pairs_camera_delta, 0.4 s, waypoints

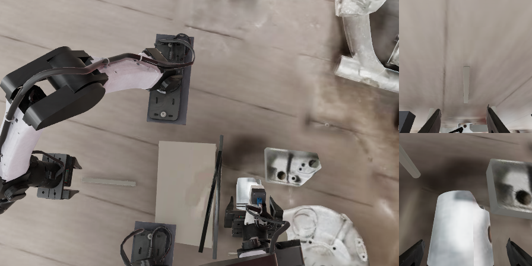R 130 172 1039, 3 -61 79, 100 3 -2, 91. L -299 112 999, 31 18 93, 8 -98 17, 50. Camera 1089, 0 -18 -98

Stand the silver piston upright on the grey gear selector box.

R: position x=-2 y=-2 z=+5 rotation rx=+1.1 ry=-1.6 rz=+0.2 grip=-8 | L: rotation rx=-0.1 ry=-0.1 rz=-0.1 grip=+1
